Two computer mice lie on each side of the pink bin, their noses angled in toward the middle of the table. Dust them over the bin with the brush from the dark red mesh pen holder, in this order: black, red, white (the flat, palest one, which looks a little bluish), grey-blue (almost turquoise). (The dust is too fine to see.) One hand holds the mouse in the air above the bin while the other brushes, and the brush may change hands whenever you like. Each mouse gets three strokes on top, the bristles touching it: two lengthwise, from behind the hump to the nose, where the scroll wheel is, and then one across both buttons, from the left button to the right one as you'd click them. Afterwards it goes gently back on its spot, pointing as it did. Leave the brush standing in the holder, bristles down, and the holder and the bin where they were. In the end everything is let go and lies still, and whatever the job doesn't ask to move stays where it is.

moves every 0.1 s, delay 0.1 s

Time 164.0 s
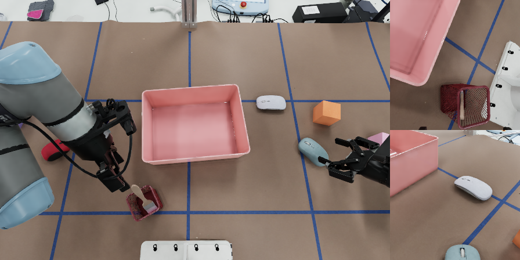C569 R604656291452568555575500566088 L457631266524588460541453422088

hold
hold
hold
hold
hold
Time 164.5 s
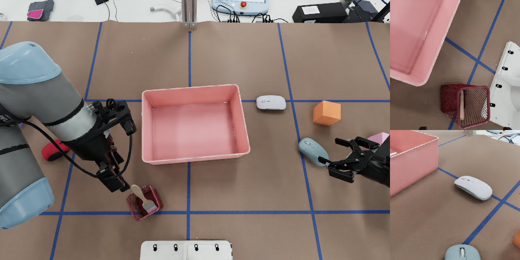C569 R604656291452568555575500566088 L457631266524588460541453422088

hold
hold
hold
hold
hold
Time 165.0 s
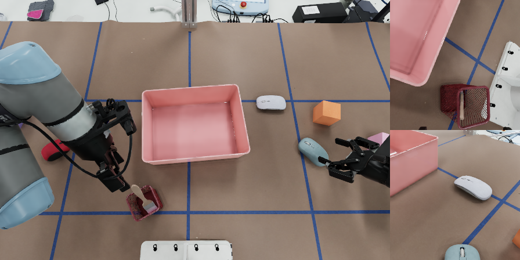C569 R604656291452568555575499566088 L457631266524588460541453422088

done
